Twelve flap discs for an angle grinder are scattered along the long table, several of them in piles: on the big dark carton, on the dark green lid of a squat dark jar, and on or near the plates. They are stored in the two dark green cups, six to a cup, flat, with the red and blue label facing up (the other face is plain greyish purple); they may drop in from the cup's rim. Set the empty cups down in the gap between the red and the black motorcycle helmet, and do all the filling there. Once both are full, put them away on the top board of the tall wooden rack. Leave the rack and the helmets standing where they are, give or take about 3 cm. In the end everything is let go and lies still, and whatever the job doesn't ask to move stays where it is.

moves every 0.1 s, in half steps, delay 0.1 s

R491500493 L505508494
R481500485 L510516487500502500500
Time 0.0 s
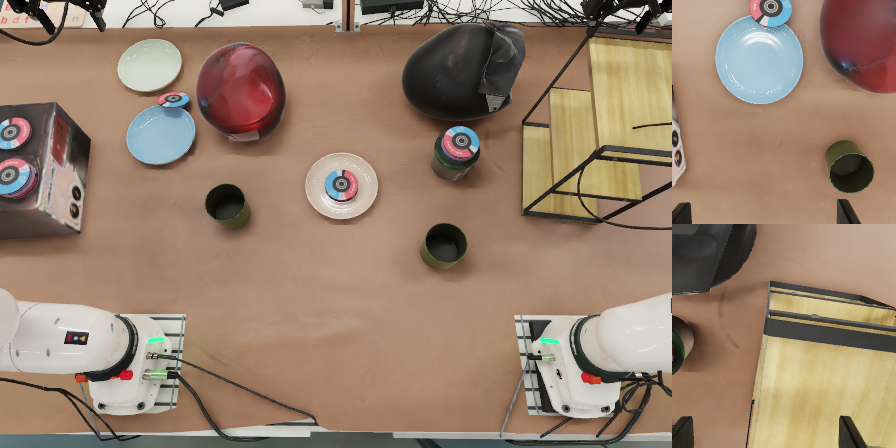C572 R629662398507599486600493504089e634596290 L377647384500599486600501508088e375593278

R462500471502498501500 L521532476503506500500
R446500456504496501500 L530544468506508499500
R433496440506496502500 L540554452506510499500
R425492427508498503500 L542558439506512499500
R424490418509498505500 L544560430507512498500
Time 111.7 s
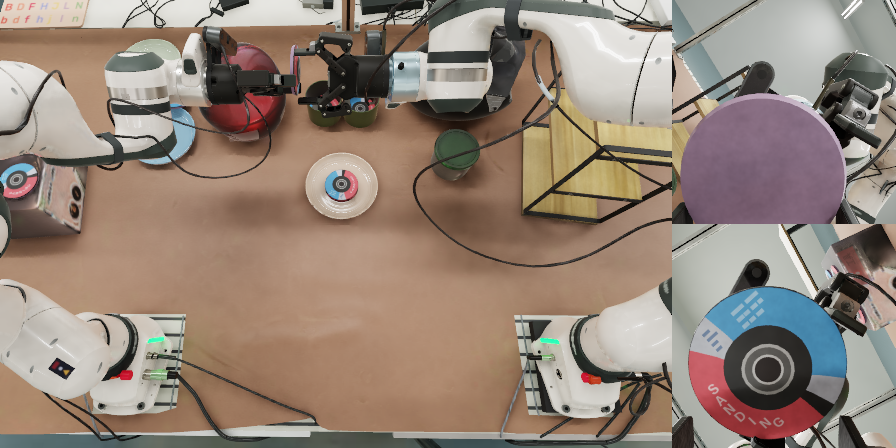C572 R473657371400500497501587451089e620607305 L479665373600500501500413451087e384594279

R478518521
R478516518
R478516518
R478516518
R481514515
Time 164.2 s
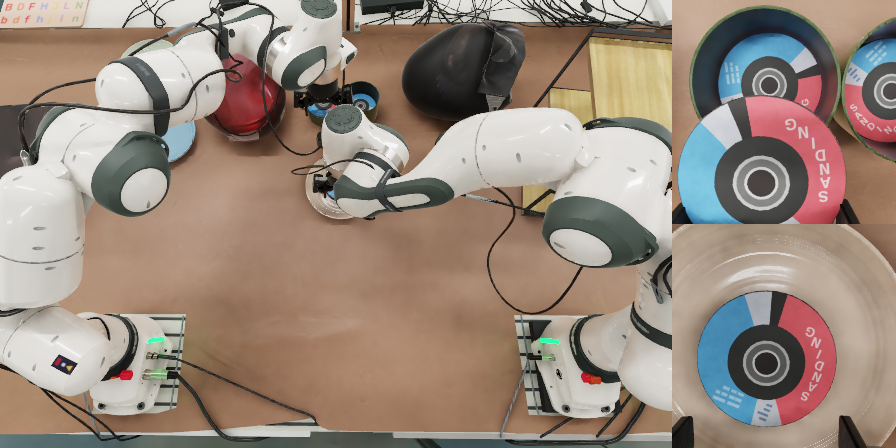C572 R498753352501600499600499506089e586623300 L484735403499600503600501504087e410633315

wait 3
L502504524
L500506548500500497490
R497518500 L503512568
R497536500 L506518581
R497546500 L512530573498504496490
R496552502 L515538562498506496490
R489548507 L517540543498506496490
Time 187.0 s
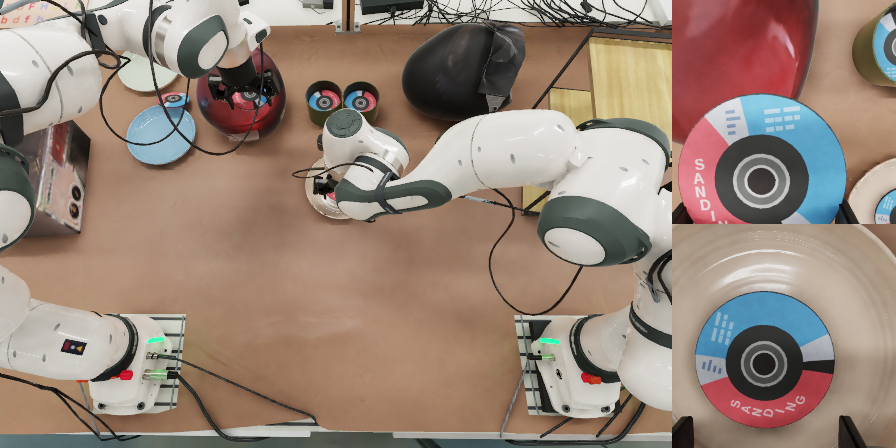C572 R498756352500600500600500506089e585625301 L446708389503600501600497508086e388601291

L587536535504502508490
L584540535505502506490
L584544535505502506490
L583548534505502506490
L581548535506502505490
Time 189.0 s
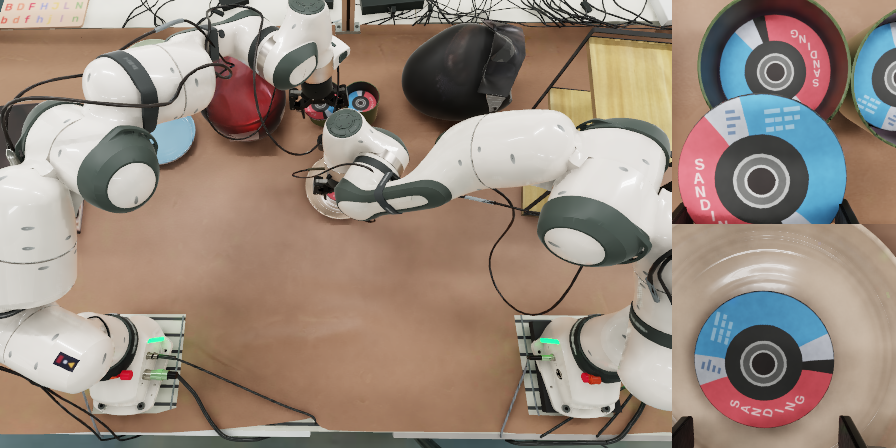C572 R498756352500600500600500506089e585625301 L483735401503600499600497505086e407630315

L512502517509502507490
L511498516509502507490
L507494513508500506490
L506492512508500506490
L504492511508500506490
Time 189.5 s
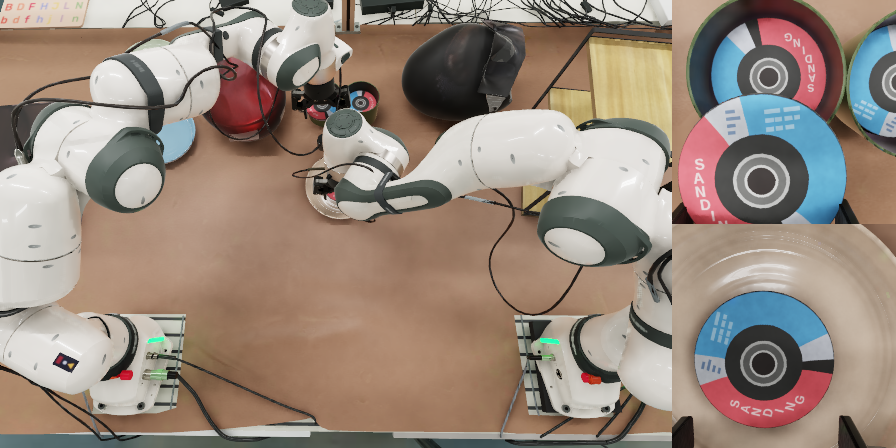C572 R498756352500600500600500506089e585625301 L483736402503600500600497504086e409632315

L504492511508500506490
L505494509508500506490
L505496506505500504490
L503498502
hold
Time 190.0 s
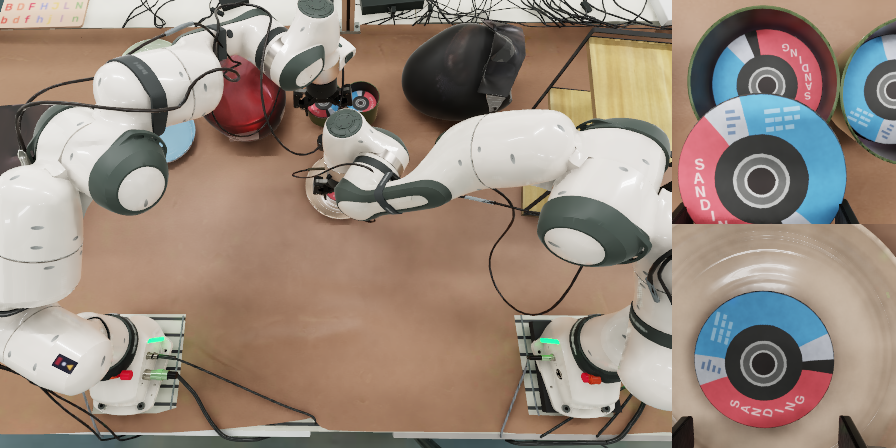C572 R498756352500600500600500506089e585625301 L484735403500600503600499504086e410632315

L496502502
L496502502
hold
hold
hold
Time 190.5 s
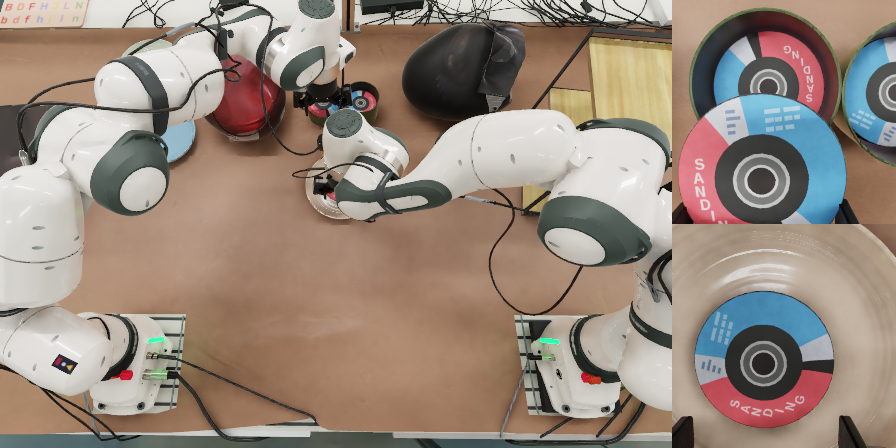C572 R498756352500600500600500506089e585625301 L484735404500600503600500504086e410634315

hold
L500500520
L498502544
L498508562
L499516573
R497516500 L502524562
R494532501 L505528552500506500490
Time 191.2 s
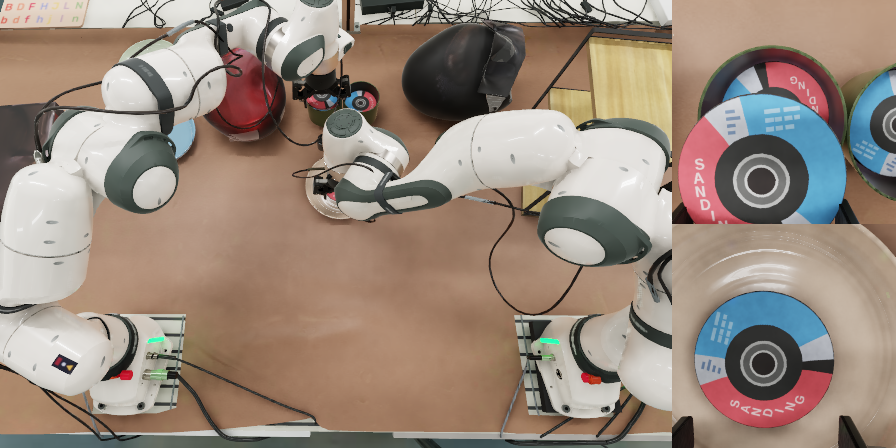C572 R498756352500600500600500506089e585625301 L482737413500600503600500507086e411641318

R494542501 L507526533500506500490
R494550501 L510522520500508500490
R492548504 L510516510500508500490
R488542509 L508512506502508501490
R484532518 L506510505502508501490
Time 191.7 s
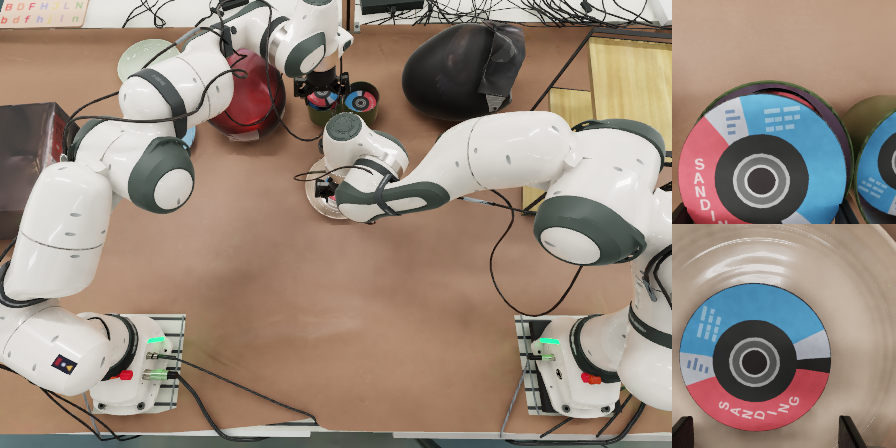C572 R499760351502600498600498506089e584626302 L483741416500600502600500507086e413648320

R482526524 L505508504502508501490
R481524528 L503506502500506500490
R481524528 L502504504500506500490
R483526525 L502502504501506498490
R484528521 L503500502501506498490
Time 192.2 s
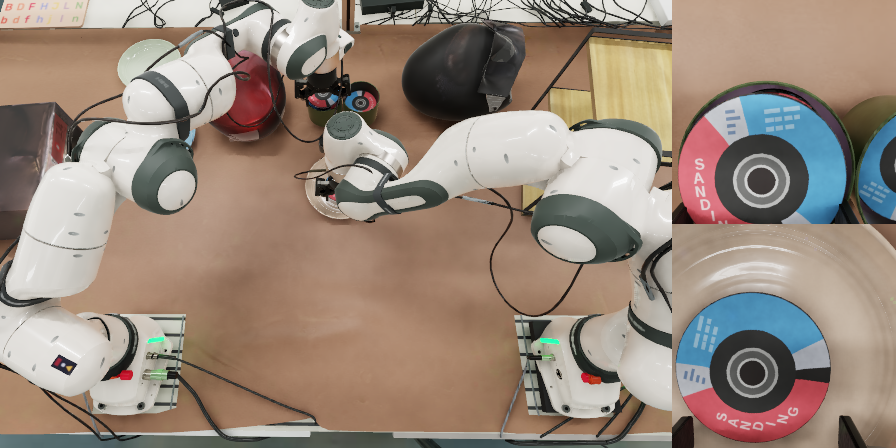C572 R499760353501600499600499506089e584627302 L483742416500600502600500507086e413650321

R484528518 L503500502501506498490
R483526515 L503500502501506498490
R483526515 L503500502501506498514
R485524513 L504500501
R485524513 L506500502
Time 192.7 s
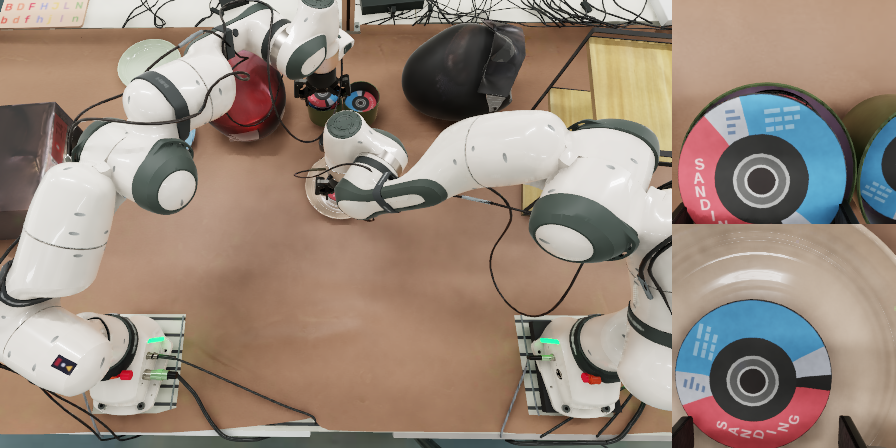C572 R499761354501600499600499505089e583628303 L483742416500600503600500504087e413650321

R486522512 L506500499
R488518509 L504500498
R495514504
R496510502
hold
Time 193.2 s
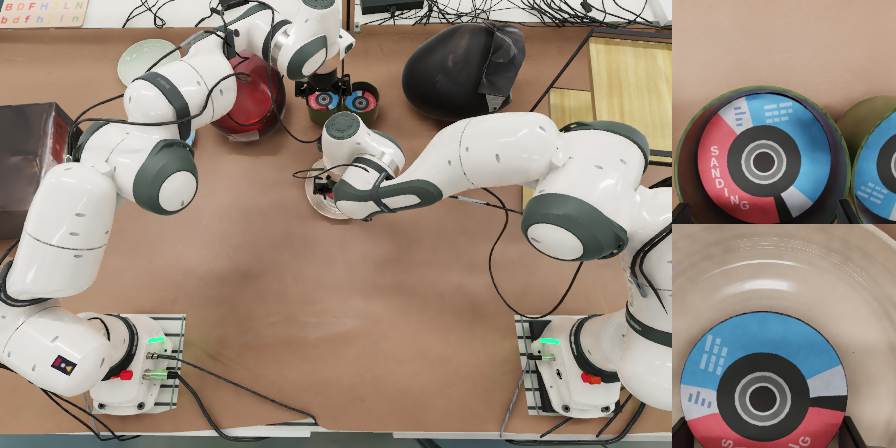C572 R497763355500600499600500505089e583630304 L483742416500600504600500504088e413650320

hold
hold
hold
hold
hold
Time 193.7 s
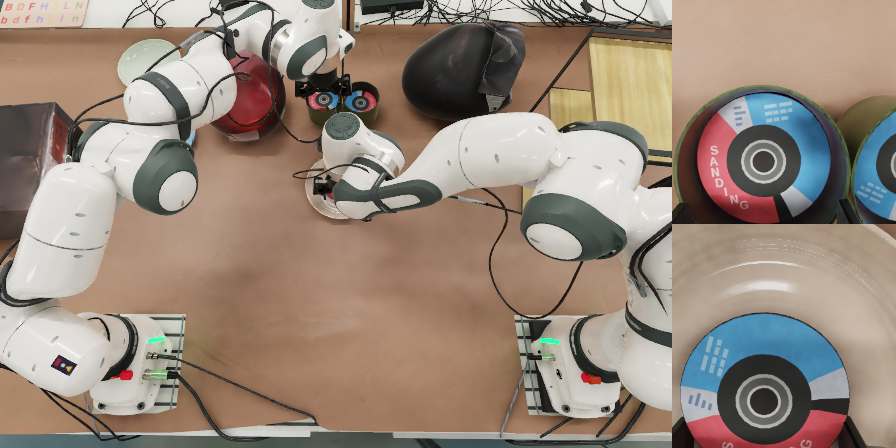C572 R497763355500600500600500506089e582631304 L484742416500600503600499504088e413649320

L497484490
L496466482
R498498499500500500482 L483442469
R500498500498500499482 L469422458
R500498500498500499482 L458418453
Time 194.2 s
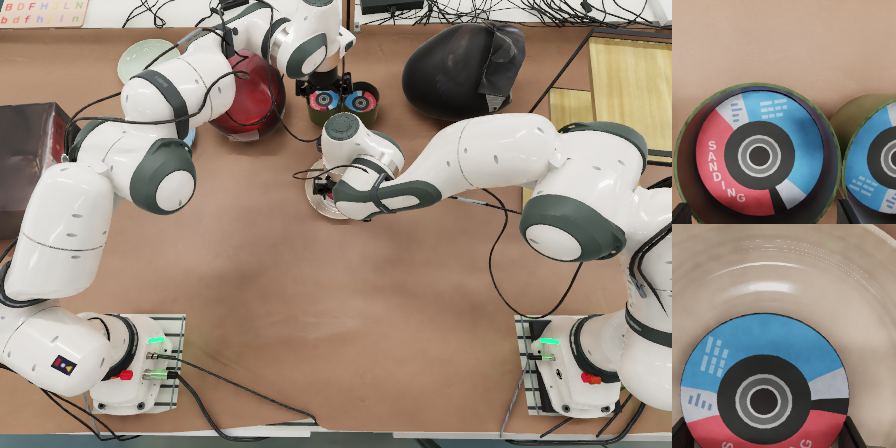C572 R497763355500600500600500507088e582631304 L484738415502600504600498504088e412645319

L441418449498498503500
L428422446
L422428444
L437448451
R502486497 L436450448497498500500
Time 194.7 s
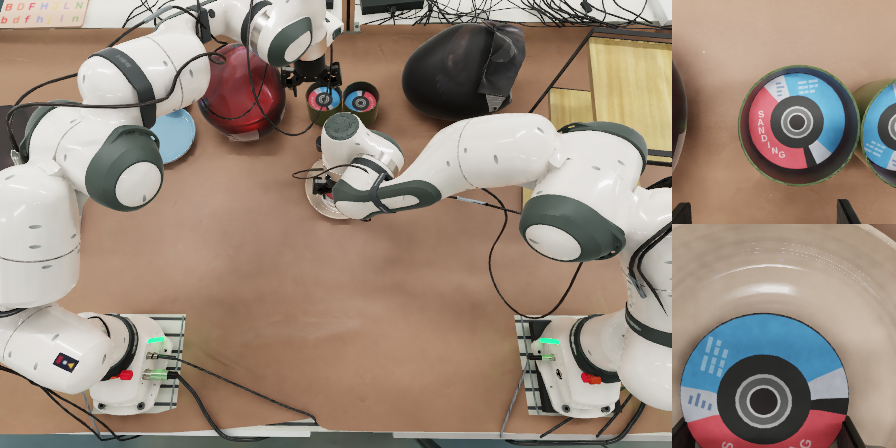C572 R497763355500600500600500507088e582631304 L473723410500600504600500505088e405628314

R502472497 L434450444
R504462498 L436450443
R508438509500500500490 L433454443
R515414517501498498490 L434458441
R522404520 L442468445
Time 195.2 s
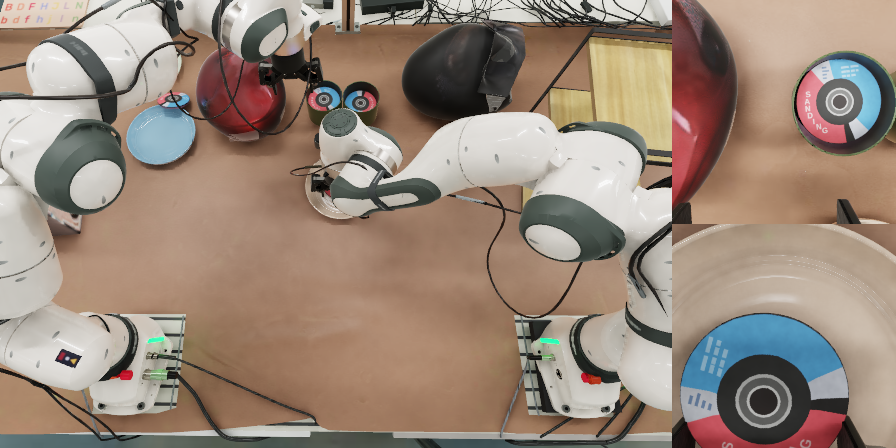C572 R495758358500600501600500508088e583629304 L462715405500600503600500507088e399616307

R535402537503498500490 L439474442497500500500
R541410552 L434480441
R543432546 L446484448
R545444553501500498490 L438486447
R544450557501498498490 L431488442
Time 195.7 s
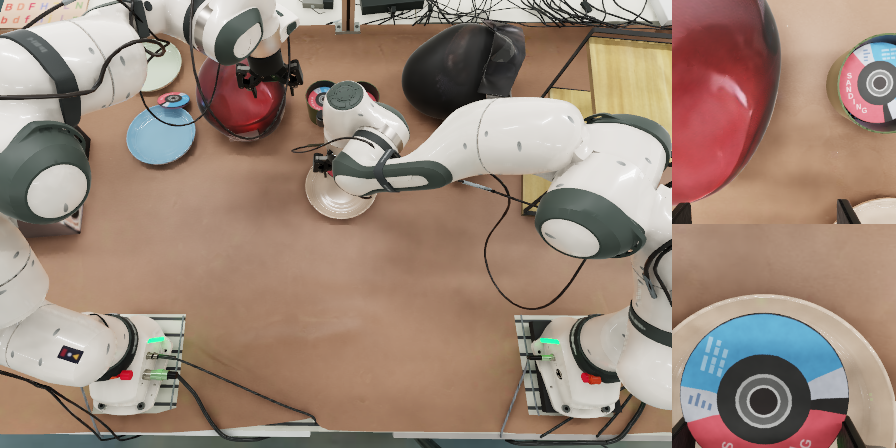C572 R499747369500600504600500509088e587626304 L451713399500600502600500508088e393608300

R543450566503498500490 L421490436
R543448571 L413490433500500500500
R544446577503498500490 L409488432
R544448577503498500490 L409488432
R540450576503498500490 L410488433
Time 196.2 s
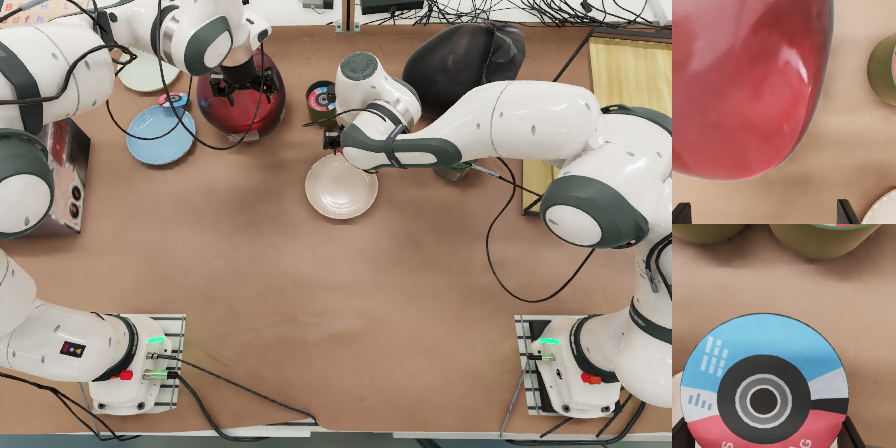C572 R505741383499600506599500511088e590626307 L437712393501600501600499509088e388601293

R538458578503498500490 L409490435
R535466583503496500490 L409490435
R532474583503496500490 L409492437502500501500
R523488571 L409492437
R514500557 L411490439
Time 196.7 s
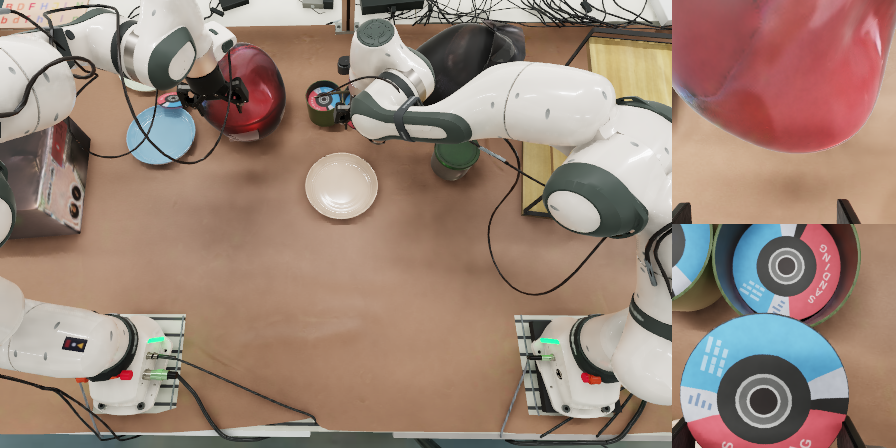C572 R512736399499600509599500513088e592628311 L419711385501600501599499510088e382595282

R508506545 L413490440
R502504527 L413490440
R501500516 L411492441
R502494507 L414492441502502501500
R503490502 L413492443
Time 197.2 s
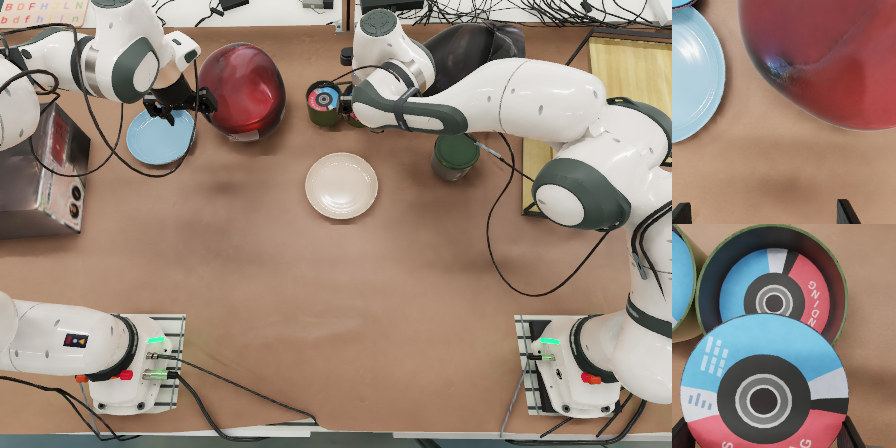C572 R512738403499600510599500513088e592632314 L403711378501600501599499511088e379592273

R504488501 L413492443
R506488499 L416492445503500502500
R506490499 L416492445
R506494499 L416492445
R504496498 L418492446
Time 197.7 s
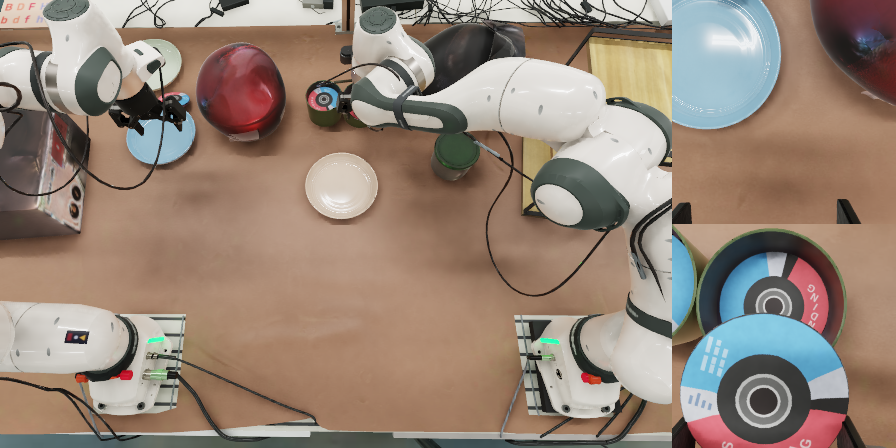C572 R512737404500600509599499513088e592632314 L385710371501600501599499512088e377590264

R502496497 L415492447
R501496496 L414492448500502503500
R501496496 L417492451
R501496496 L417492451
R502496497 L415492449
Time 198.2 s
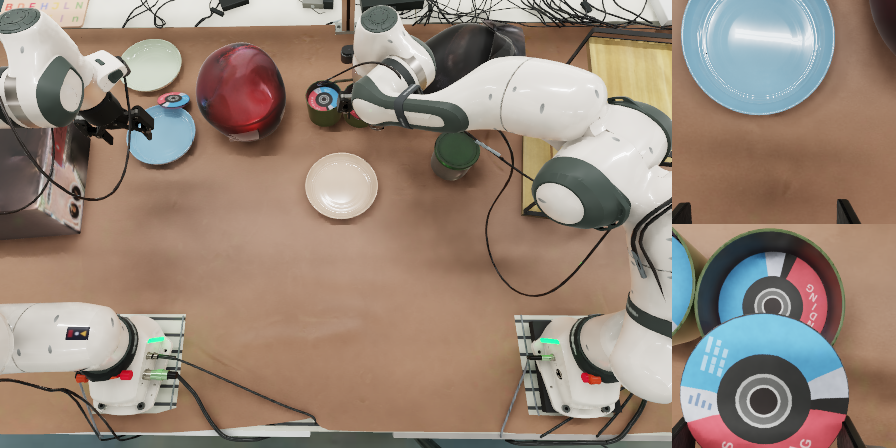C572 R512737404499600509599500513088e592632315 L370710365502600501599498514088e375589258

R504496498 L415492449500502503500
R504496498 L411492449
R504496498 L408490449
R504498498 L410490450499504507500
L410490450499504507500
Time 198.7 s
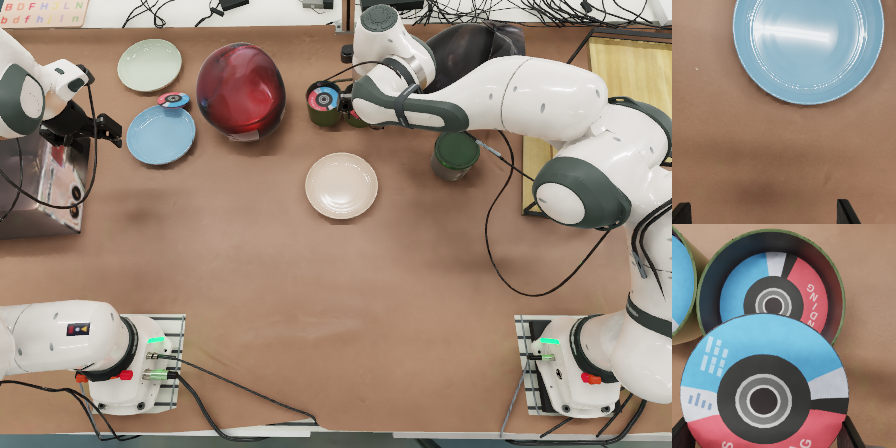C572 R512736404499600509599500513088e592632314 L353710359504600502599496515088e373589254

L408492449498504509500
R504502498 L410492450497504510500
L407492451495504509500
L407492451495504509500
L408490452495504509500
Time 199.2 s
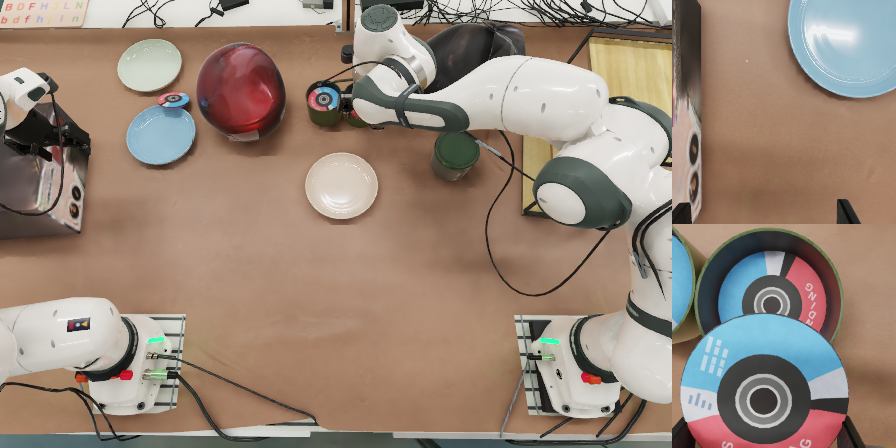C572 R513736403500600509599499513088e592632314 L335709353504600503598496517088e371589252

L407490453495506509500
L406488455495506509500
L408488459495506509500
L403486462494504508500
L400488466494504508500
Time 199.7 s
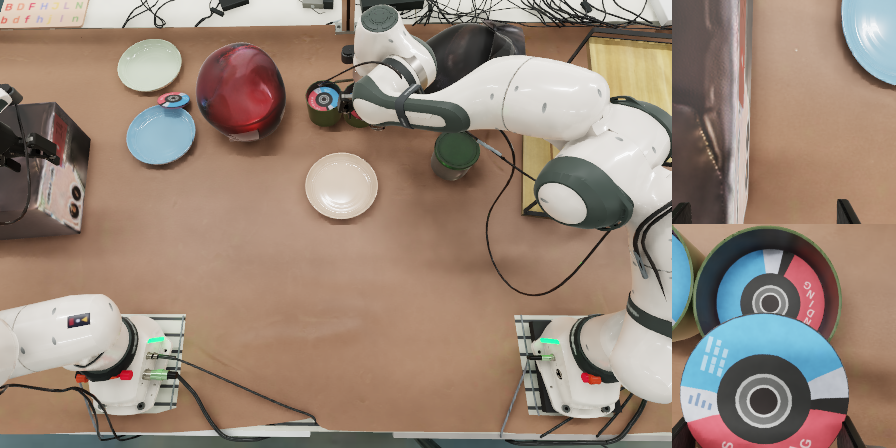C572 R513736403500600509599499513088e592632314 L318709346503600504598496518088e369589251

L400490468494504508500
L398494469491504508500
L395498469489504507500
L395500472488506506500
L395502472488506506500
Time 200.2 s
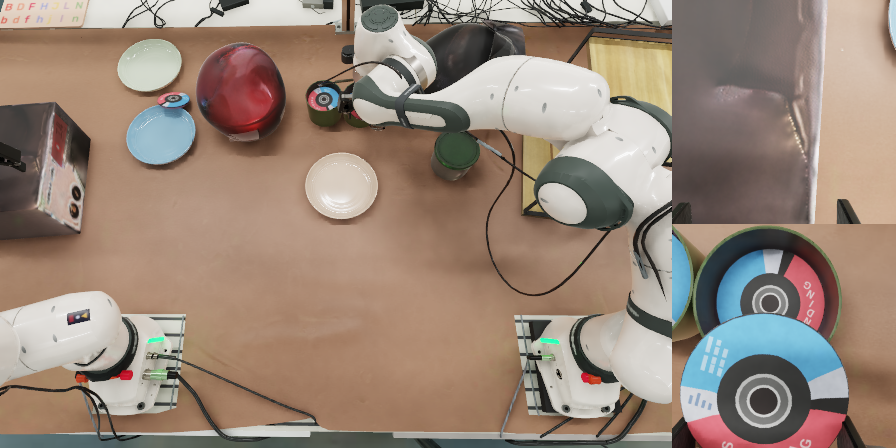C572 R513736403500600509599499513088e592632314 L301707341503600506598496519088e367589253

L394504474486504505500
L398502474486504505500
L400504476488504503500
L408504479488504503500
L421506482489504501500
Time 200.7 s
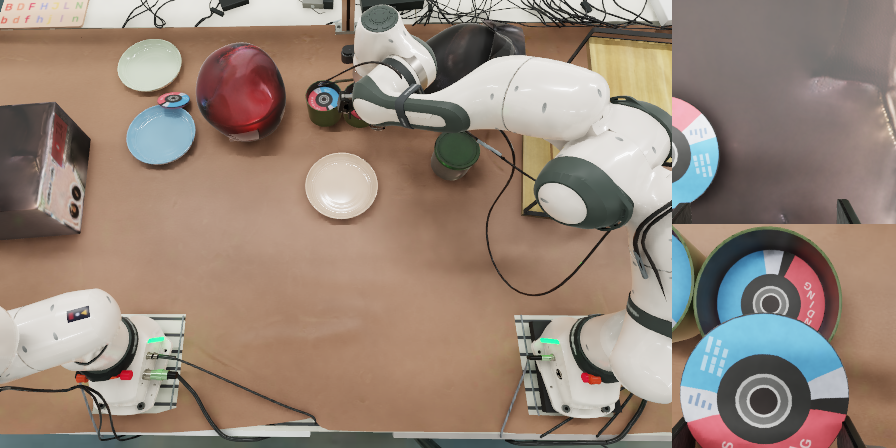C572 R513736403499600509599499513088e592632314 L283707336500600504598499519088e363590258

L434506487490502500500
L456504494491502498500
L465508496491504498500
L471510498492504497500
L474512498492504497500
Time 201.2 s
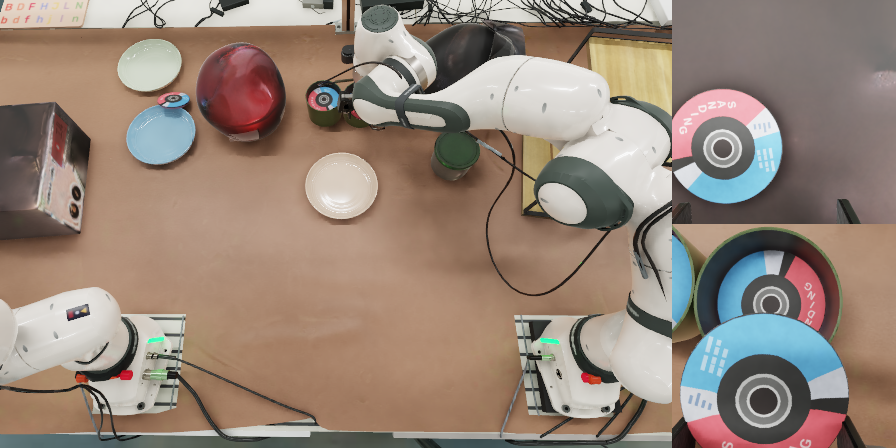C572 R513736403499600509599499513088e592632314 L276707334499600503598500519088e360591263

L475512496492502497500
L477512497494502498500
L478510498494502498500
L478510498494504498500
L477510500494504498500
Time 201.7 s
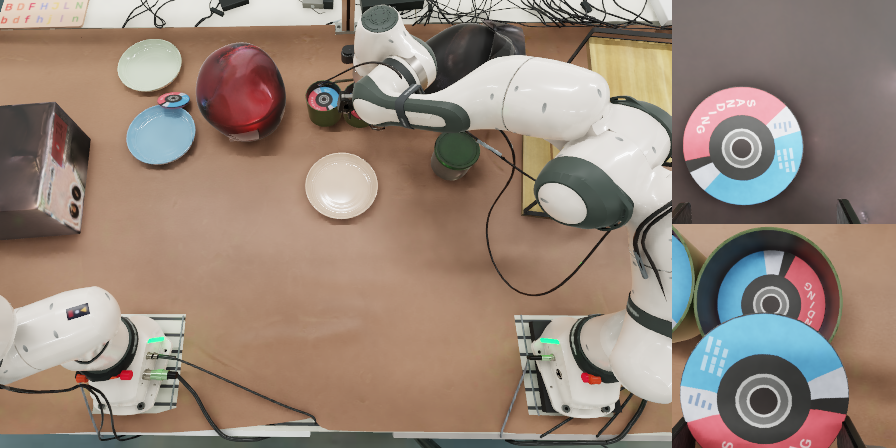C572 R513736403499600509599499513088e592632314 L272709333500600502598500519088e359592266

L483508502494504498500
L488508503494504498500
L495506504494504498500
L495506504494502498500
L498504503494502498500
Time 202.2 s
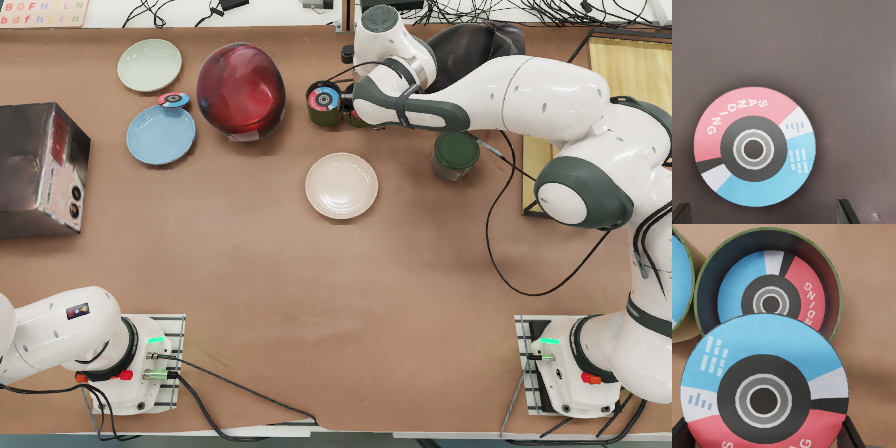C572 R513736403499600509599499513088e592632314 L270709333500600502598500519088e358592267

L498504503494502498500
L498504503
L498502503
L500502503
hold
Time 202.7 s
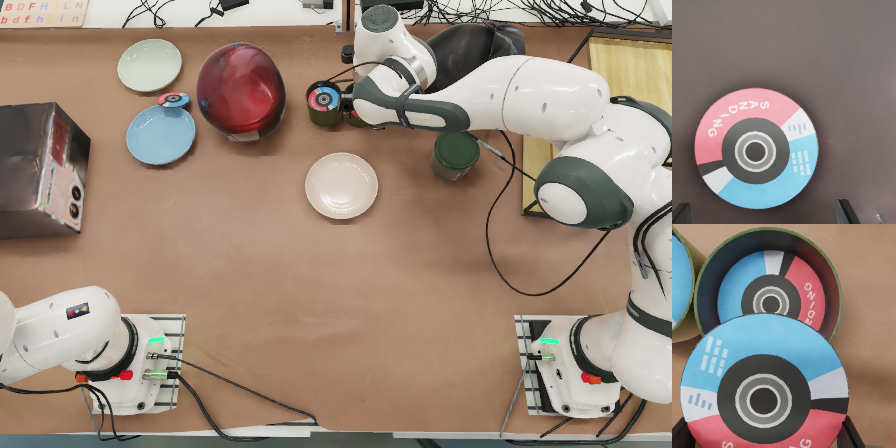C572 R513736403499600509599499513088e592632314 L270710333501600499598500518088e357593269

hold
L502498497
L501498496
L501496498
L503496500
L503498500
L503498500
L503498500
L503498500
L503498500
L503498500
L503498500
L501498498
L501498498
L501498498
L498502499
L495508496
L491512495
L488516496
L484522495
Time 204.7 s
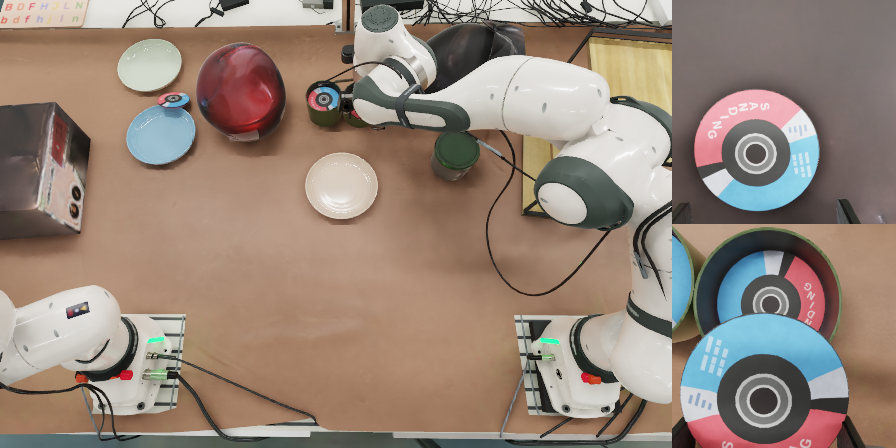C572 R513736403499600509599499513088e592632314 L269710333501600499598499518088e357593270

L484524495
L484524498
L487524500
L488524503
L489522504
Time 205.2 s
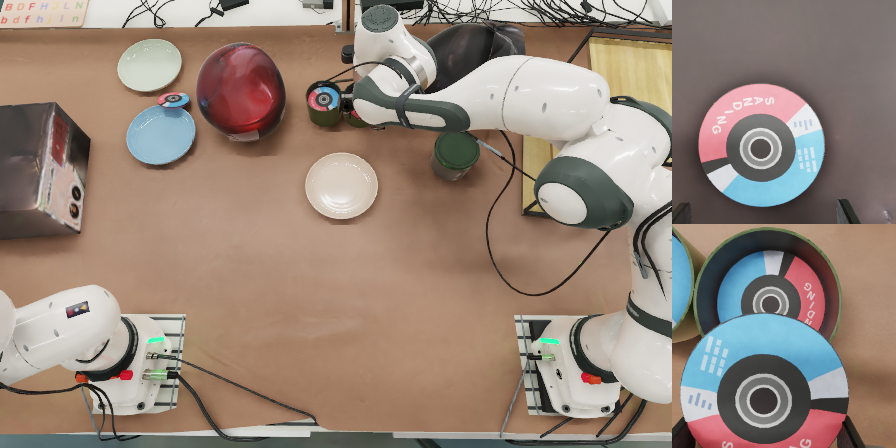C572 R513736403499600509599499513088e592632314 L269711332501600499598499518088e356593270

L489522504
L489520504
L492514501
L493506499
L496498499
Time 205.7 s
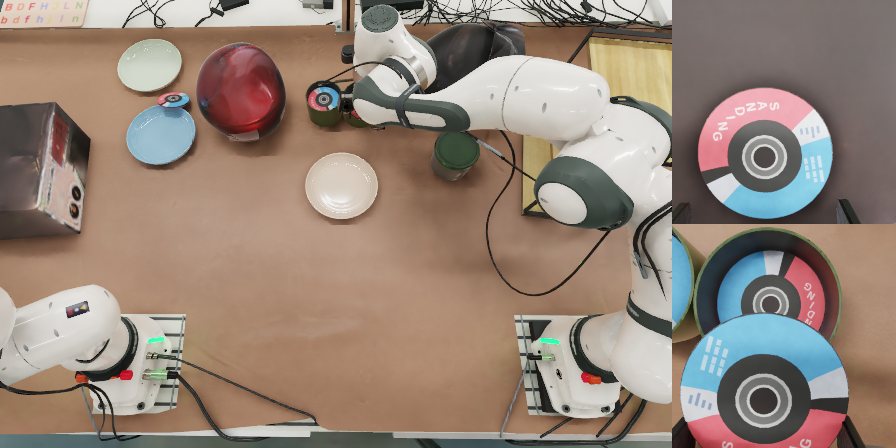C572 R513736403499600509599499513088e592632314 L268714332501600499598500518088e355594272

L499494502
L500492503
L500494503
L500494503
L502494501
L502496501
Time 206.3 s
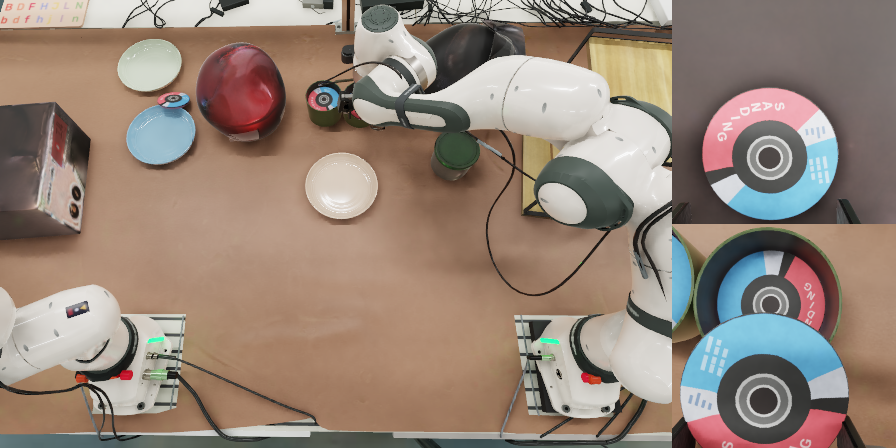C572 R513736403499600509599499513088e592632314 L267714333500600499598500518088e355594272

L504496501
L504498501
L506498499
L506498499
L506498499
L506498499
L506498499
L506498499
L506498499
L504498498
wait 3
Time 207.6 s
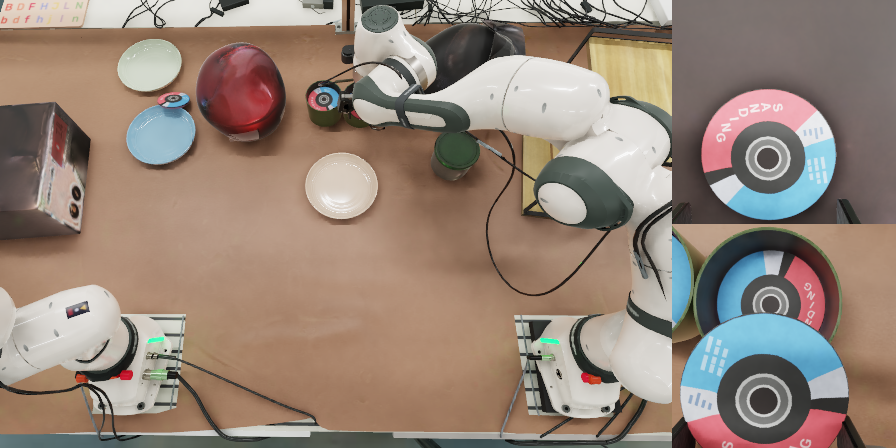C572 R513736403499600509599499513088e592632314 L267713333501600499598500518088e355594272

hold
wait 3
R495502526503500500490 L503522492
R491504551 L507542485
R489510570 L505550486
R490516575 L501550493
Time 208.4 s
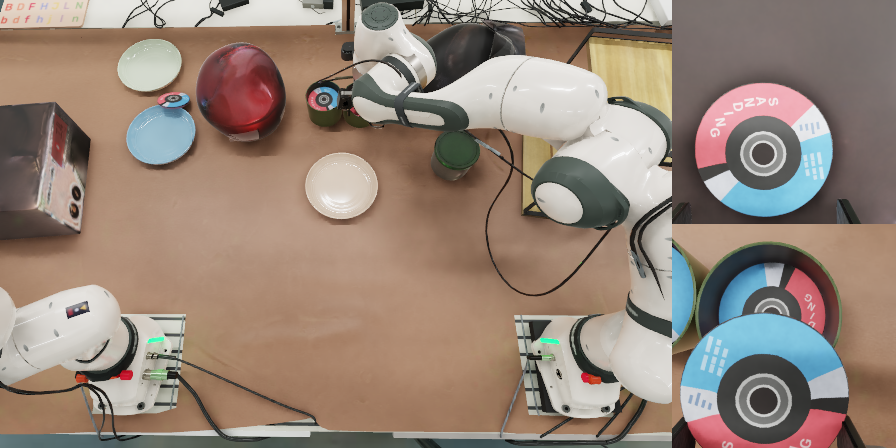C572 R512736409499599511599500512088e591637316 L269716331502600499598498519088e355594272

R492522562 L493542502
R492524549 L487534507
R495524532496494499490 L483528512
R498520519496494499490 L481524518
R503516510496494499490 L481524521
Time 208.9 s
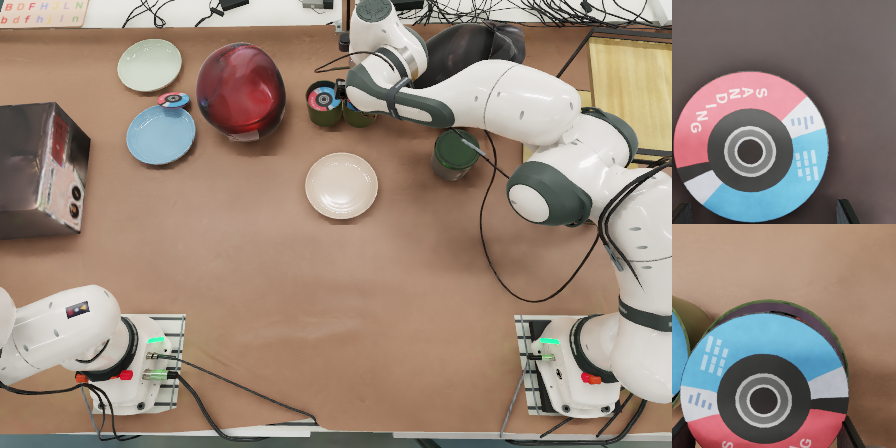C572 R510741417499599512599499511088e589647320 L270719331502600499598498519088e355594272

R505512504496494499490 L482522524
R507508501496494499490 L480522522
R508506499496494499490 L478522521
R507502501496494499490 L478520518
R507502501496494499490 L477518517
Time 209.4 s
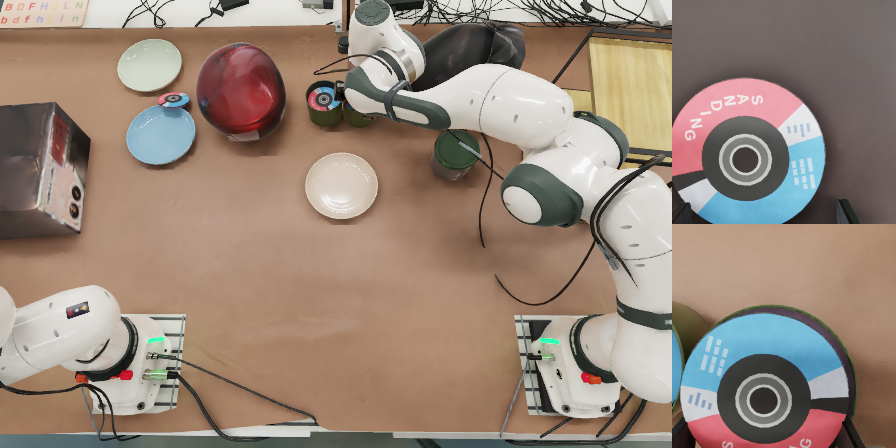C572 R510743417499599511599499511088e588650320 L270720332502600500598498519088e355594273

R506500499496494499490 L477518517
R506500499496494499490 L477518517
R506500499496494499490 L481518515
R506500499496494499490 L487514510
R506500499497496500514 L494510505
